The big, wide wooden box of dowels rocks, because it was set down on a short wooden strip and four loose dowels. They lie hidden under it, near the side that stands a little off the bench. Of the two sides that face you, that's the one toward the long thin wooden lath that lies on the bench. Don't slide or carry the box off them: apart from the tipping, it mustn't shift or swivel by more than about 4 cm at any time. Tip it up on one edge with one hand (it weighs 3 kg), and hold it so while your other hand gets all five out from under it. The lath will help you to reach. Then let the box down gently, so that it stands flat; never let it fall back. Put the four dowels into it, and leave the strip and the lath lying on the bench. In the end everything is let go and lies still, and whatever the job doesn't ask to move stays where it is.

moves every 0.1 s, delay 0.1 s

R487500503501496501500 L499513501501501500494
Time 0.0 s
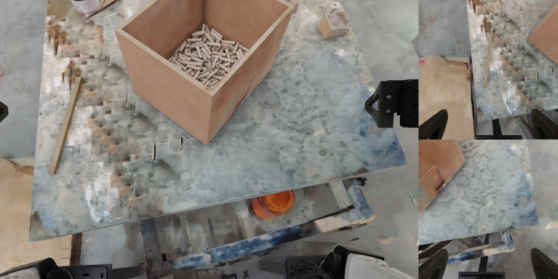C568 R580611311497589546600502503094 L408609304498587549600499504094

R473501507502493501500 L498527502503501500494
R450502513504486502500 L497548503506503500485
R435502518505483503500 L496554506511504501488
R426501521507482504500 L494558511517505501482
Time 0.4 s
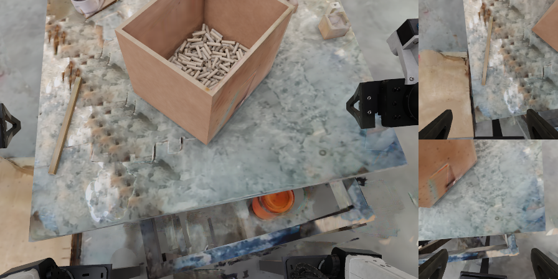C568 R569612313490588546599503516094 L408624302500590544600498504081

R423500525508482505500 L494559518520507502487
R422503528507482506490 L493559523521508502482
R421503530508482506490 L493556526522508502488
R419501531509481506485 L493545527523508503485
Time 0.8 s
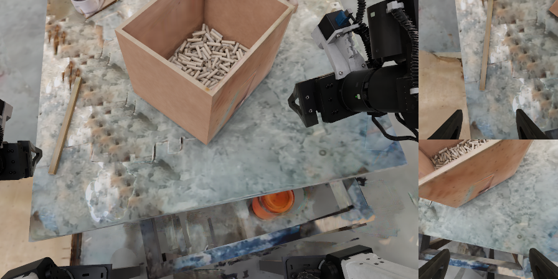C568 R543614318475586545591505541087 L407652300503588548600496501058

R416496530510480507489 L493537527523508503490
R416491530511480508481 L494523527522507504488
R415486531512479509486 L494517526519506503493
R421485526511480509482 L495509522515505502500
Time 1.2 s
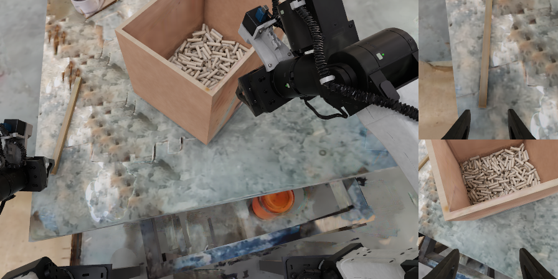C568 R519619325464584541580505559065 L406670302504582557600497497041

R426486522510480509488 L496503518513505502500
R439487516508482508485 L497496515511504502500
R447487512507484508490 L499494511508504501500
R460487508506487507495 L500494508506503500500
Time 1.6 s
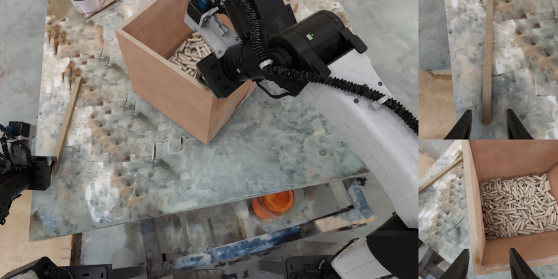C568 R499619332454579540570504572044 L405674306504577564600499495039

R468487505505489507500 L501496505504503499500
R477488502504491506500 L501496504504502499500
R482488501503493505500 L501497503503502499500
R485489500503494505500 L502498502502502499500
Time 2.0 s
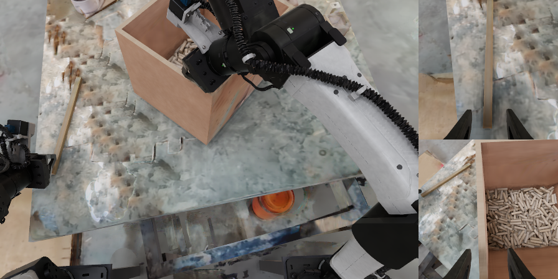C568 R493618334450577539565504576041 L404673307504575566600500494039

R486490500503495504500 L502499501
R487492499502495504500
R487492499502495504500
R488493500502496504500
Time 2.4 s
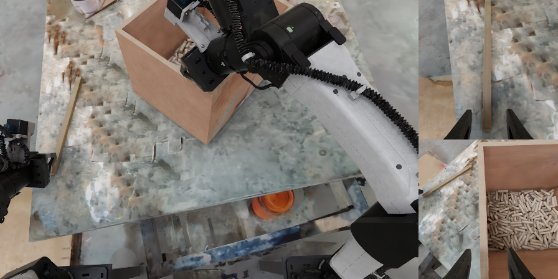C568 R492617334448577538563504577041 L405672307506574567600499492039

R492495500501497503500
R496497501
R498498501
hold
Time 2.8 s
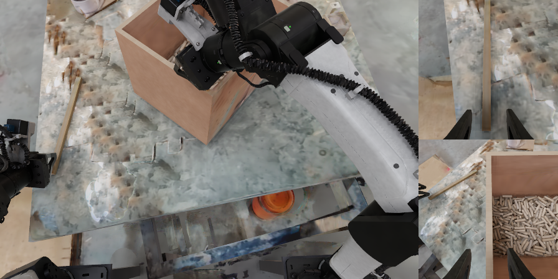C568 R489616334445574537561505579041 L405672307506574567600499492039

hold
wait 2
R500510501 L499511499
R498519503 L499522499
R497530503 L499530500
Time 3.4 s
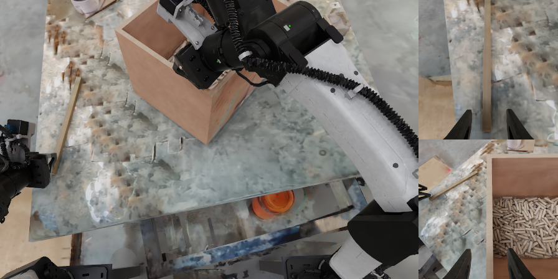C568 R489616334444574538560505580041 L405674307506575566600498492039

R497537502 L499529503
R498532501 L497517507505500503500
R498523501 L496508510506500504500
R499513500503501502500 L495498511507500504500
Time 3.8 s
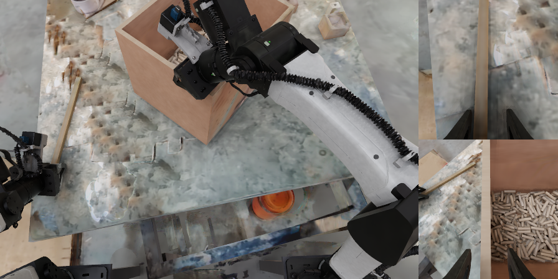C568 R488628335446576535561506579041 L406686305508577563600496493039

R499506499503501502500 L496496509505500503500
R501499497503501502500 L498496505503500502500
R502495497503501501500 L499498503
R504495496 L499499502
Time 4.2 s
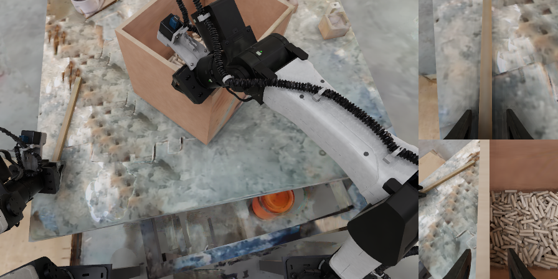C568 R487633336445575536560506580041 L405685307506575566600498493039

R505495495
R505495495
R505496494
R505495495
